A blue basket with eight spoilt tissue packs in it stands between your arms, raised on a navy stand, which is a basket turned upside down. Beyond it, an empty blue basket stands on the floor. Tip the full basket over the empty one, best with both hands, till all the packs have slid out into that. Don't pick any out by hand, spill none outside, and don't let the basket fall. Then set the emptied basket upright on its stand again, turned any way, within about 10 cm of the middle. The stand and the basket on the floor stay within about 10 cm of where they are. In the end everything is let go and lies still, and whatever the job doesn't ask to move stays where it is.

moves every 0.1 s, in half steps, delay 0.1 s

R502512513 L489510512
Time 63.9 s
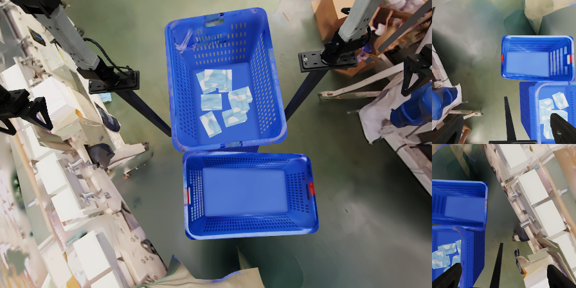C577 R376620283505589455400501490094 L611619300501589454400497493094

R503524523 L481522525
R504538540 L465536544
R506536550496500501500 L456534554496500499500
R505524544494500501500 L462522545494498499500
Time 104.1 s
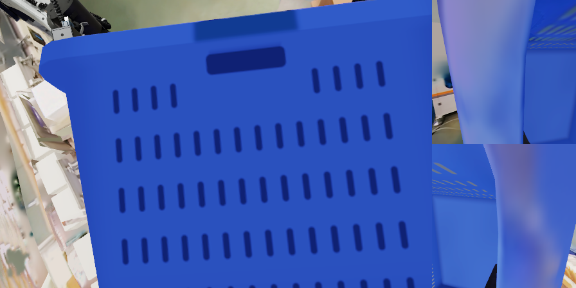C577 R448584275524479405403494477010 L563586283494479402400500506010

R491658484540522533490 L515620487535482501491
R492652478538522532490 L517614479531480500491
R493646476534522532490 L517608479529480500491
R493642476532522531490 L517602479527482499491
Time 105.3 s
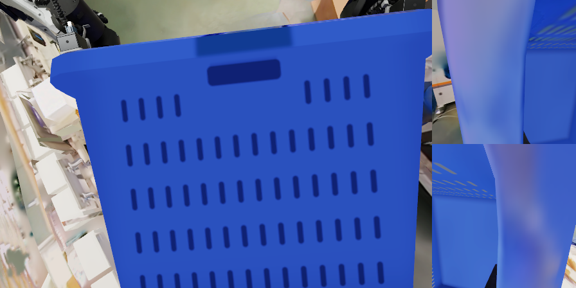C577 R447589277524488404403495476010 L563591286494488401400499506010

R482654490538524534490 L516620491535480497491
R483648484534524533490 L517614487531480496491
R483642482532524533490 L517606485527480497491
R477656493540524535490 L515624497537478497491
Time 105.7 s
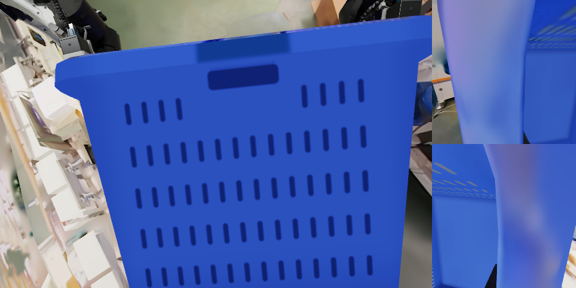C577 R447591278524492403403496476010 L563593286495492400400498506010

R477656493538524534490 L515624497535478497491
R477648493536524534490 L517616495533478497491
R475650501538524534490 L518622504538480495491
R472652509542524533490 L518628514542478496491
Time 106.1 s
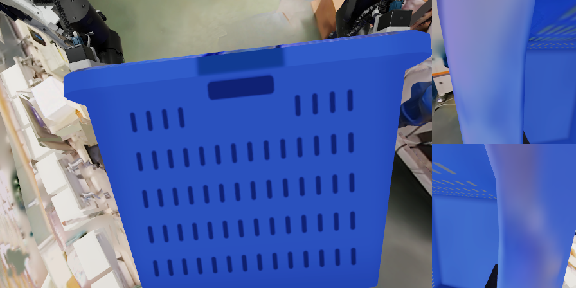C577 R446596278524499403403497476010 L562598287495499400400498505010

R470644508540524533490 L518620512540478496491
R467652512542524533490 L517630516544480495491
R462656515545522532490 L516636520546480495491
R465640513538522532490 L517622518540480494491
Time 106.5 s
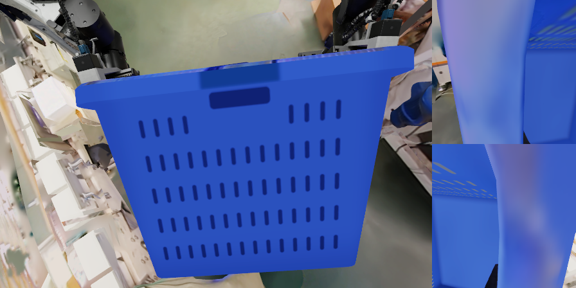C577 R446603281524510403403499476010 L561605290495509401400496505010

R462644517543522531490 L516628522542480494491
R459648520545520532490 L517632526546480493491
R458660526549520528490 L516644534550482494491
R459640522541520529490 L519624528542482492491
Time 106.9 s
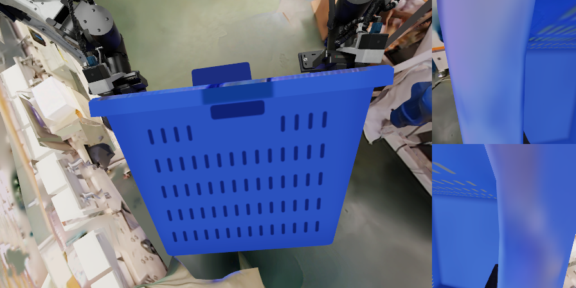C577 R445613284524524406403501476010 L560615294495523403400495504010

R458642524543518527490 L518628532544482493491
R458648528545516528490 L518636534546484493491
R457662532552516527491 L516650540553486492491
R458646528543516529491 L518634532547486491491
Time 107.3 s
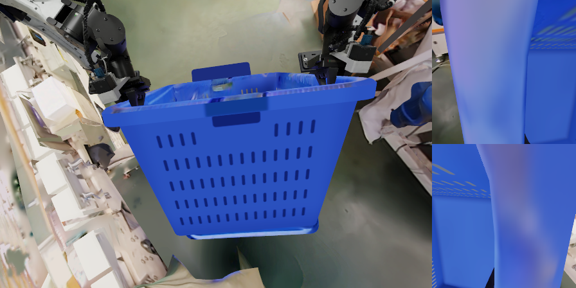C577 R444622287525537410403506476009 L560623298494536407400492503009

R457630522534516532491 L519620526539484488492
R460642525537514530491 L520630533544486486492
R463658531543512527491 L518646540549488488492
R463650529541512529491 L521638537546486487492
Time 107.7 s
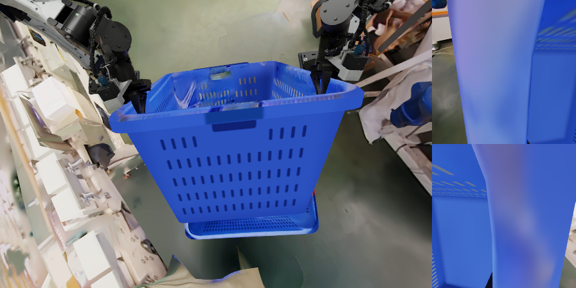C577 R443628289524546415403508477009 L559630300493545411401489503009

R464636525537512528491 L523628535541486488492
R465644532541510527491 L520640541545488489492
R466660538548508526491 L515656548551490490492
R466652536544508525491 L516646544549490490492
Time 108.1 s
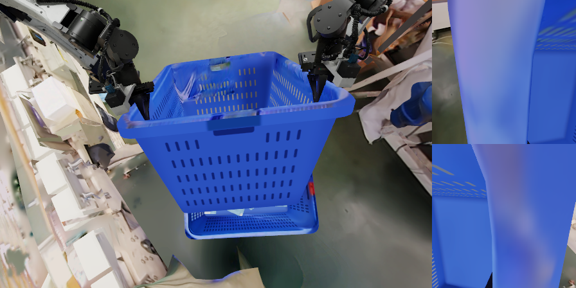C577 R443636291524554419403510478009 L558636302492553415401489502009

R467638532540508524491 L518634542545490489492
R470638537542508523491 L515634546547492491492
R472642537543506521491 L512640549547492491492
R473648541545506521491 L510646551551494492492
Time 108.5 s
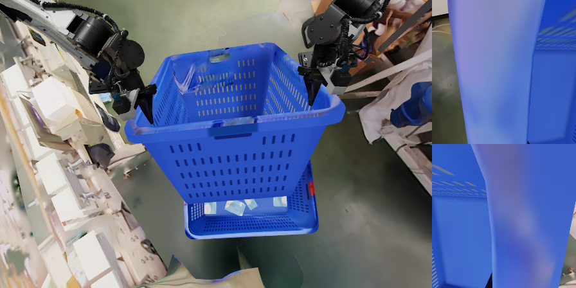C577 R443643293524561425403511479009 L558644304492560421401488501009

R474636540541506521491 L510634549547494491492
R475616534535506519491 L513614546540494492492
R479608534533504519491 L511608545538494492492
R479610534533504517491 L509610545538496493492
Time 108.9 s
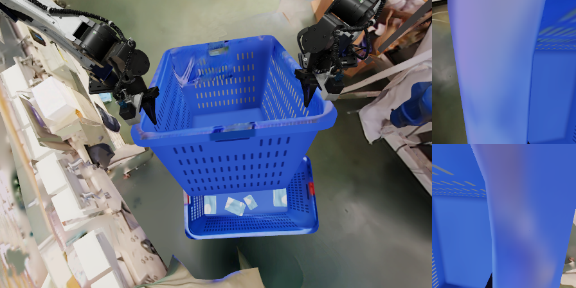C577 R442650295523567430403513480009 L558650306492566425401487500009

R480614537536502515491 L507616546542496494492
R482616537536502515491 L506618548542496494492
R485608536534502515491 L505612546540498494492
R489602534532502513491 L505606546538498495492
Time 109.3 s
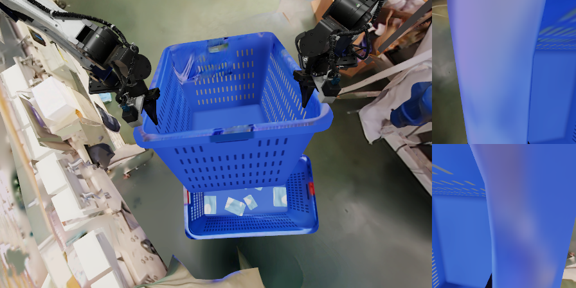C577 R442654297523571433403513481009 L557654307491569428401487500009

R491596533530500512491 L503602544538498495492
R493596533531500510491 L499602545537500497492
R495592534529500510491 L497600544537500497492
R495588534527500510491 L499596545535500497492
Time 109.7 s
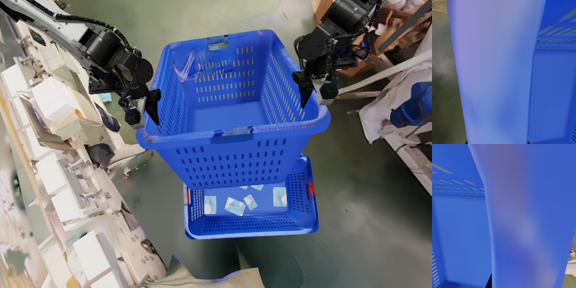C577 R442658297523574436403514481009 L557657308491571430401487500009

R496582532525500509491 L497590542535500499492
R496578530525500509491 L500586541533500499492
R496574530523500509491 L500586541533500499492
R494574529523500509491 L498584540531500498492
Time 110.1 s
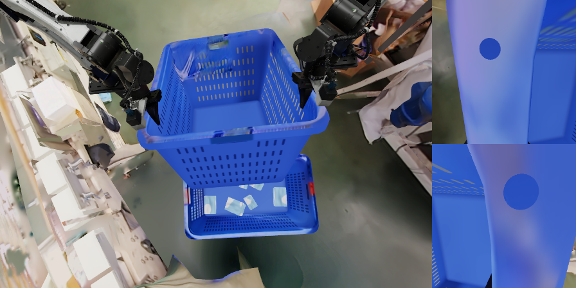C577 R442659298523575437403514481009 L557658308491572432401487500009

R494574527523500509491 L498584540531500498492
R494574527523500509491 L498582540531500498492
R494572527523500509491 L500582541531500498492
R494572527523500509491 L498582540531500498492
R490572529523500509491 L504582540531500498492
R484572527523500509491 L510582541531500498492
R480572527523500509491 L514582542531500498492
R482570527523500509491 L514580542531500496492
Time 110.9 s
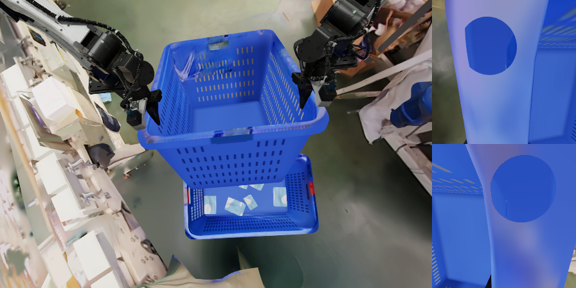C577 R442659298523575438403514481009 L557659308490573432401487500009

R482568529520500510491 L514578544531498496492
R482568529520500510491 L514576544531498496492
R480568529520500510491 L514576544531498496492
R480566529522500511491 L514576544531498496492
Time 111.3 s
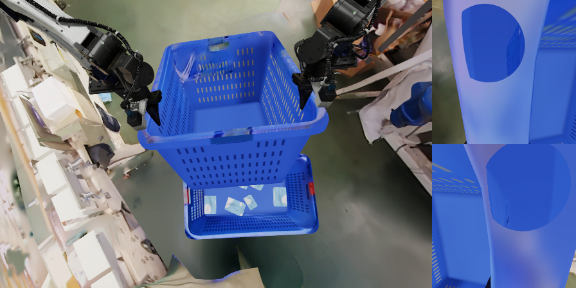C577 R442660298524575438403515481009 L557659308490573432401487501009

R480564529522500511491 L513576546531498498492
R480558527520502510491 L512572543529496498492
R481548521516502511491 L513558537525496497492
R481534512510504510491 L513540525520496494492
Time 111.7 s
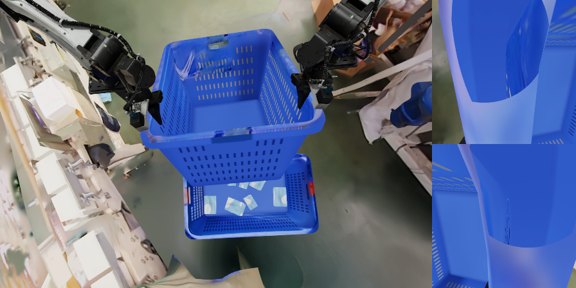C577 R442665300525578443403516480010 L557664310488577437401485500009

R482520507506504509491 L515524517512496492492
R483510503502504509491 L514514511507496493492
R484506499500504508491 L515508507504496493492
R484504499498506508491 L515506505502496492492
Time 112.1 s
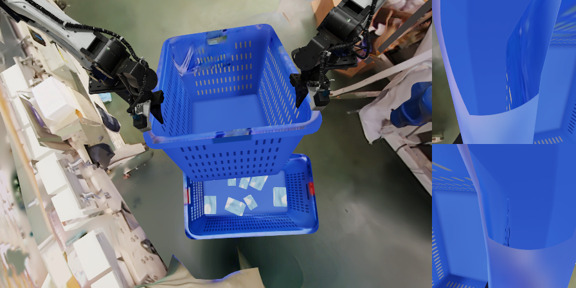C577 R442667302524581446403516480010 L557668313488580442401484499009

R484504497498506508491 L515504505502496492492
R484502497498506508491 L514504503502498492492
R484502497498506508491 L514504501500498492492
R484500497496504507491 L515502499499498494492
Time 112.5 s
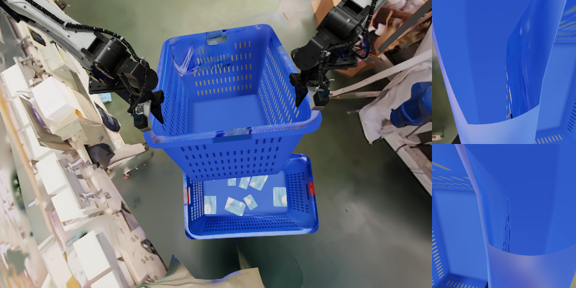C577 R442668302524581447403515480010 L557668313488581442401485499009

R484500497499504506491 L515502499499498494492
R487498495497504505491 L515502499499498494492
R487498495497504505491 L513502498499498494492
R487498495497504505491 L513500498499498494492
R481516502502504511491 L516518503504496491492
R474534507507506514491 L520534510508492489492
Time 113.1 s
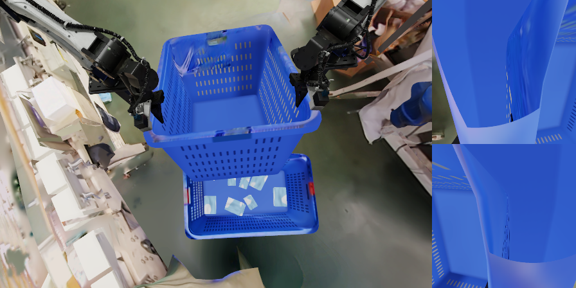C577 R442668302524581447403515481010 L557668313488581442401485499009

R468560518517506518491 L520560520518492489492
R464584527524506521491 L525584530525490489492
R463588533526506522491 L526586532527490489492
R457600540530506522491 L529592539529488488492
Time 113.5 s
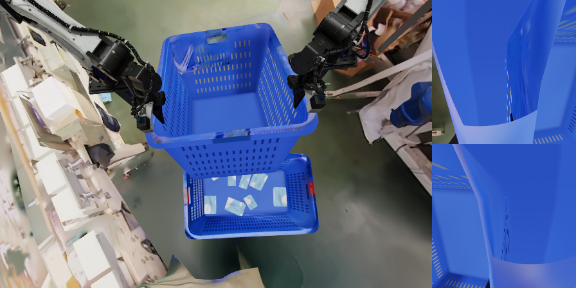C577 R441673304520585451402513483009 L556674315489584447401485497009

R452604545530506524491 L532592541529488486492
R451596541526506524491 L533582537526488485492
R450600543528506522491 L537588540528488485492
R448604546530506522491 L537592546529488486492
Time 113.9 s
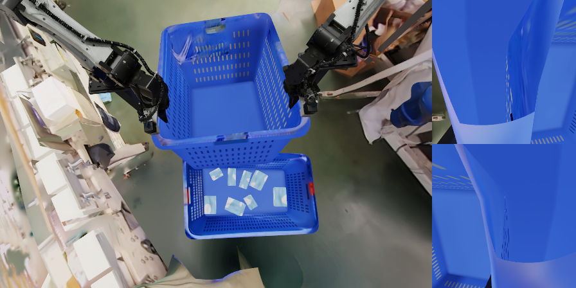C577 R440684308518591462402513485009 L556685319489590457401486495009

R450596545528504522491 L538584544528488485492
R446600552530504522491 L537590550529490486492
R443604558532504521491 L538594555531490488492
R442594554531504521491 L538584553529490488492
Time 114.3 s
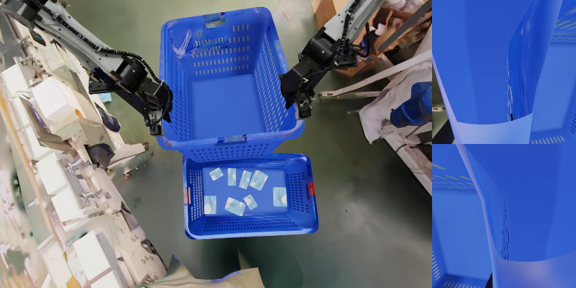C577 R440694311516594470402513487010 L555695322489593466401486494009

R443598560532504521491 L539588559531490488492
R440602565534504521491 L540592565533490486492
R438592563534504523491 L541584561531490486492
R435596568536506522491 L544588566533490486491
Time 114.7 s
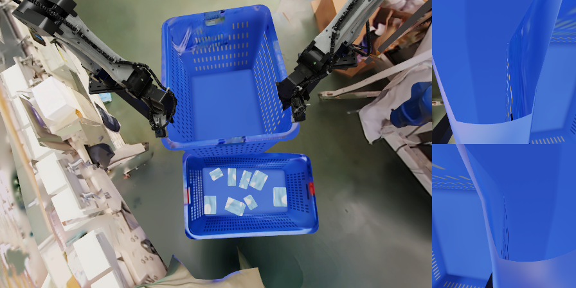C577 R440705315515596477402513488010 L555706325489596473401487492009

R432598574538504522491 L544592572535490489491
R432588572534506521491 L543582568533490488491
R430592573536506522491 L546584573535490489491
R427598579536506524491 L548588577537490487491
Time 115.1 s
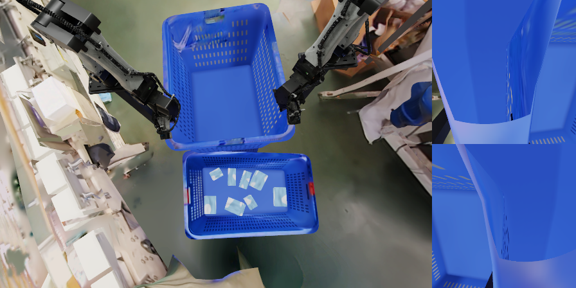C577 R440715317514598483401512489010 L555716328489597479401487492009

R428586575536506524491 L548578575535490487491
R428582575534506521491 L548574575533490488491
R424576572532506523491 L550570574531490488491
R424580572532506523491 L551574572531490488491
